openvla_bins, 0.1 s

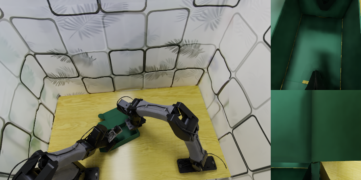R 0 222 982, 0 57 82, 89 -37 26, 9. L -115 290 967, 55 11 83, 58 66 -48, 0. Camera 976, -2 -56 -83

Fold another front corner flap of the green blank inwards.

128 128 128 128 128 128 0 127 128 127 129 129 127 0
